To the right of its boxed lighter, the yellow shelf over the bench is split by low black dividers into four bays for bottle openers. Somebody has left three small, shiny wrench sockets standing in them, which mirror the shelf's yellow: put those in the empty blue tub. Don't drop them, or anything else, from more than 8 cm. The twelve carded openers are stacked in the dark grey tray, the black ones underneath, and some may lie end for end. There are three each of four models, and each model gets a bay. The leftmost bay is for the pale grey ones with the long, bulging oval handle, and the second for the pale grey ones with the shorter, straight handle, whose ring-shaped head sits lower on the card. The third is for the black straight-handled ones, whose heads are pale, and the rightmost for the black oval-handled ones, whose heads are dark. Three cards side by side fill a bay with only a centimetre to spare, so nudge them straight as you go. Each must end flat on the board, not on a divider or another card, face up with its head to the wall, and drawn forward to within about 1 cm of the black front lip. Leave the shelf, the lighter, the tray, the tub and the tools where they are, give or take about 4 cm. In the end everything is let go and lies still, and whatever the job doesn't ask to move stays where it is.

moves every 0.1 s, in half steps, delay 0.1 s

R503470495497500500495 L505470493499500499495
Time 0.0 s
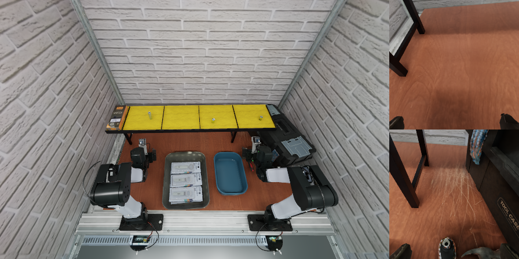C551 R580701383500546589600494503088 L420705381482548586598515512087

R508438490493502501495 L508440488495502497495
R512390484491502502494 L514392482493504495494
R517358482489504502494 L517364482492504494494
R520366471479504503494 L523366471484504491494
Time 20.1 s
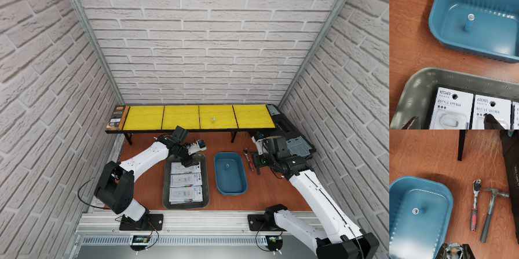C551 R566673351483580557595498531016 L494687356560579512522498402057

R455528492492486497500 L448510472503522489500
R448530493492484497500 L458530468502522490500
R435534491492478497500 L453540472501520489500
R437546492490476495500 L466540483502514490500
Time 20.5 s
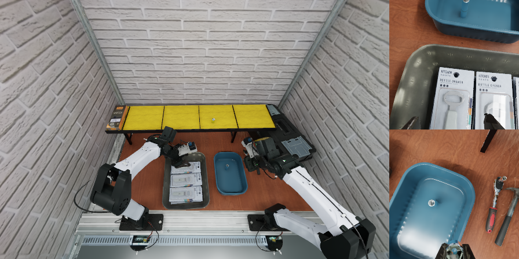C551 R559678349479584550591499541016 L487690354562578508515498401057

R441552494492474497500 L487540485503512492500
R449546497493478498500 L502536487503508492500
R460554501497486500500 L503522492502506493500
R467562502501492501500 L504506496502504493500
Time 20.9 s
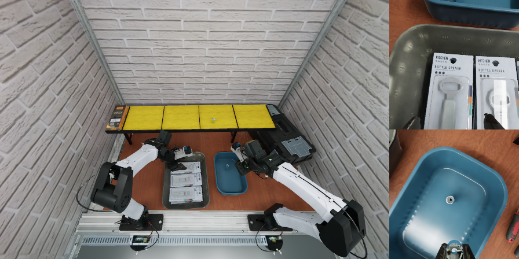C551 R551688347476588540586500552016 L483696353563577505511498401057

R470574503504496502500 L503498497502502493500
R476550506505498503500 L503498495502502493500
R481542515510502505500 L502498493500502494500
R486536521511504506500 L502500493499502493500
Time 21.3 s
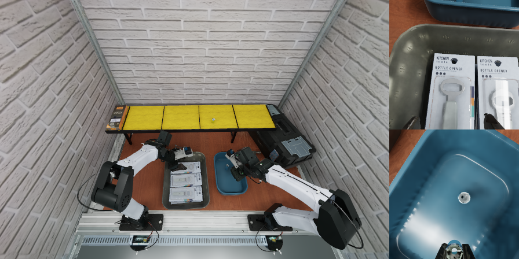C551 R547700344475589537583500556016 L484697353564577506510499401057

R489544518510504505500 L500500492
R491542514505502503500 L499500493
R491530516508502503500
R491514516508502503500 L499496501
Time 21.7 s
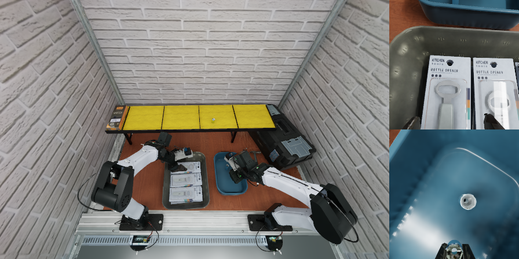C551 R547709345475589537583500555016 L484697352566575504509497400057

R492510515508502503500 L499496501
R492510512507502502500 L499496501
R495514510 L499496501
R497516505
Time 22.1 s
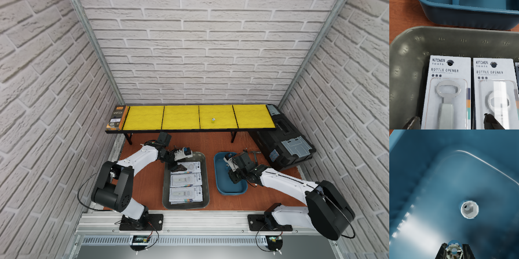C551 R546711346473588539583500556016 L484697352566575504509498400057

R497516505
R497516505
R498512507
R498506507
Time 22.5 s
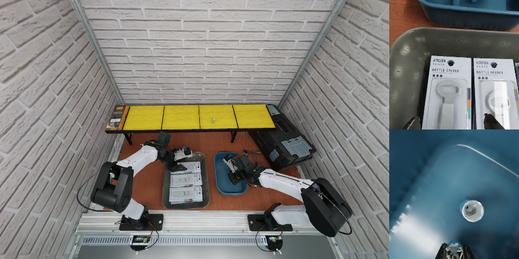C551 R546714345473588539583500556016 L484697352566575505509498400057

R497500508
R498498507
R498500504
hold
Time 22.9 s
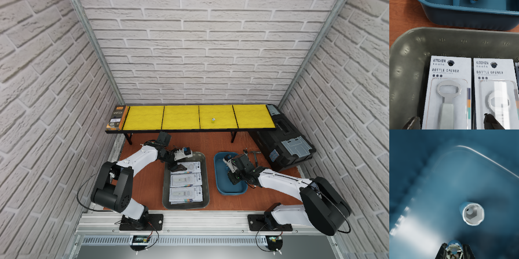C551 R546714346473588540583500555016 L484697352566575505509498400057

hold
hold
hold
hold
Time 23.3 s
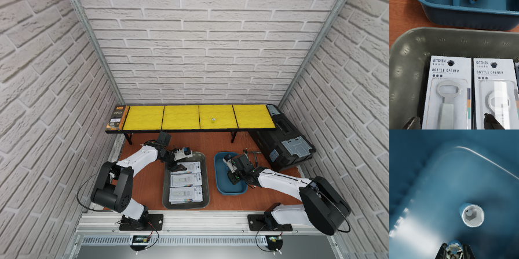C551 R546714346474587541584499555016 L484697352566575505509498400057

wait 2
L500508503501502501500
L501516504
L501520507500504500500
L502526509499506501500
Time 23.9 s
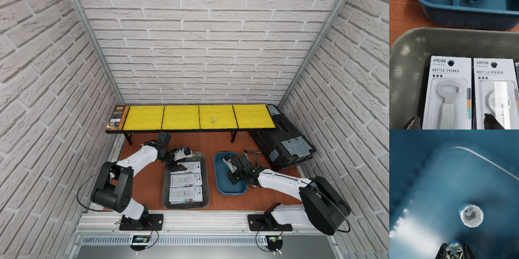C551 R546714346474587541584499555016 L484697352566575505509499400057

L501530510499506501500
L502528511500506500500
L504520513
L504516510
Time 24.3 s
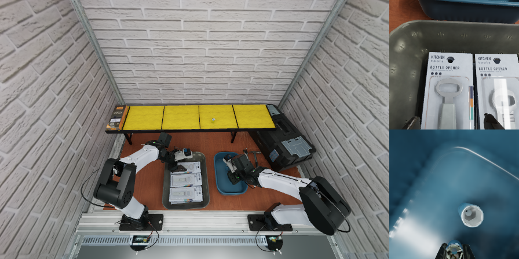C551 R546714346474587541584499555016 L484700353566575503506498400057

L504512507
L503510506
L503510503
L503510503
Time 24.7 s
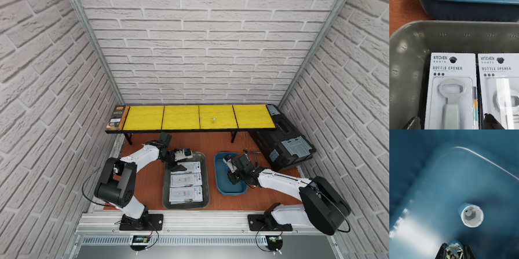C551 R546714346474587541584499555016 L484701354566575503506499400057

L503508503
L501504501
hold
hold
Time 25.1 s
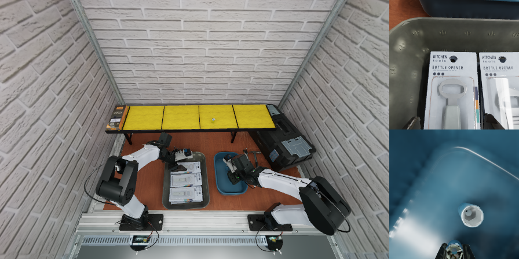C551 R546714346474587541584499555016 L484702354566575503505499400057

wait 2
L501498501
L501496501
L501504501
L501510501
L501516501
L500520500
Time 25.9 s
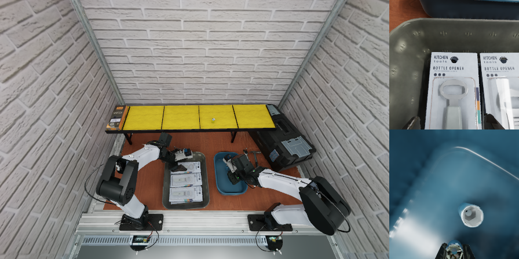C551 R546714346474587541584499555016 L484702354566575503505499400057

L500524497
L499526496
L499524496
L499520496
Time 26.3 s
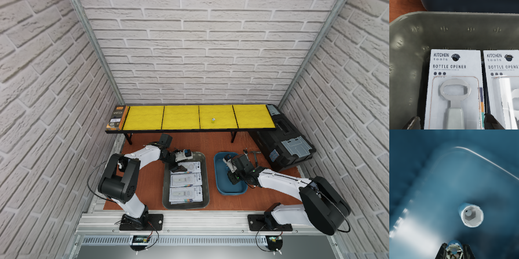C551 R546714346474587541584499555016 L484705354566575503505499400057

L499514496
L499512496
L497510497
L497510497
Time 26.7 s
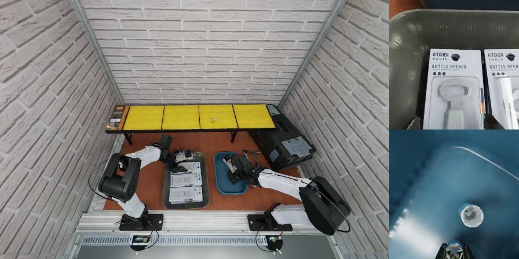C551 R546714346474587541584499555016 L485706355567574503505499400057

L496510496
L496510496
L496510496
L496508496
L497506497
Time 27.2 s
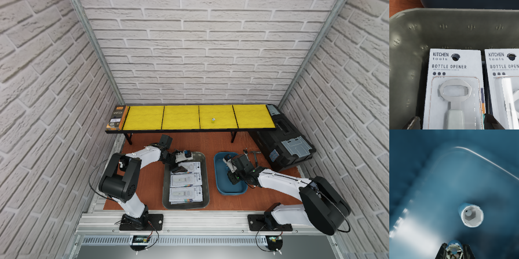C551 R546714346474587541584499555016 L485706354567574503505499400057

L497506497
L497504497
L497504497
L497504497
L497504497
L497502497
hold
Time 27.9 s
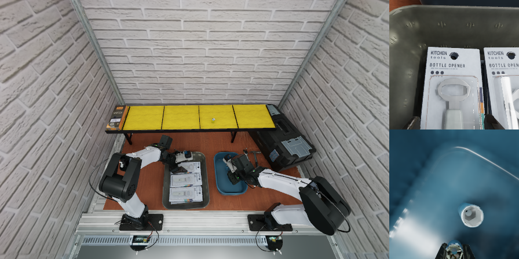C551 R546714346474587541584499555016 L484707354567574502505499400057

hold
hold
hold
hold
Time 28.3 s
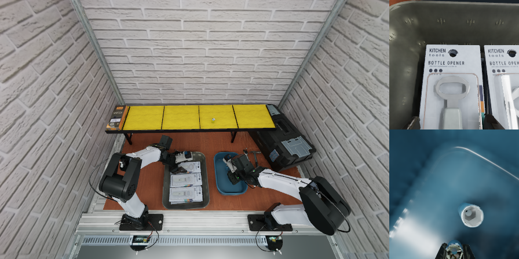C551 R546714346474587541584499555016 L484708354566575502505498400057

L501496501
R500500500500500500527 L501496501500502500495
R500500500500500500527 L501496501500502500495
R500500500500500500516 L503496503500502500494
L503496506501502499494
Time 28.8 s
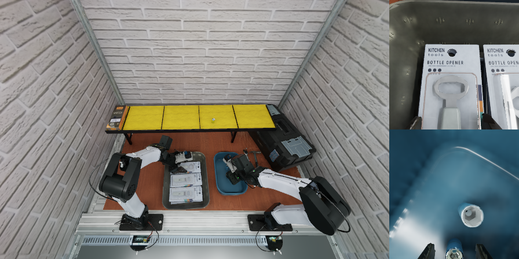C551 R546714346474587541584499555042 L484708354566575502505498400052

L503496506501502499494
L503498503501502499494
L503498503501500499494
L503498503501500499495
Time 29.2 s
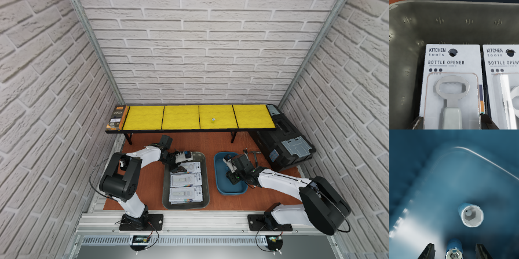C551 R546714346474587541584499555042 L484708354566575501505498400049

L503498503501500499495
L503498503501500499507
L503498503
L503498503
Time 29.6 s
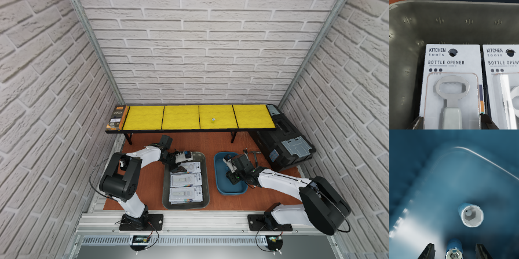C551 R546714346474587541584499555042 L484708354566575501505498400049

L503498503
R500468500 L504468507
R500438500 L504438510
R500394503 L497400505501498499500
R501368499 L488374489500494500500
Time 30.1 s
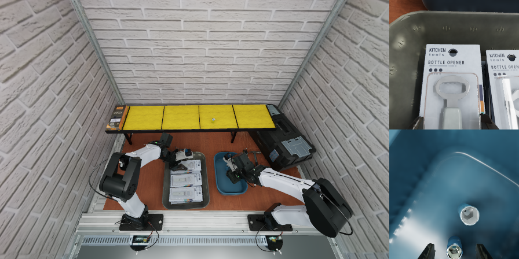C551 R545709347474587542584499555042 L485703356566575502505499400049

R506366497496502498500 L466374480497478500500
R512376495493504495500 L446388479493464501500
R511386506493506495500 L430410482489452502500
R510390518495510497500 L427418488487446504500
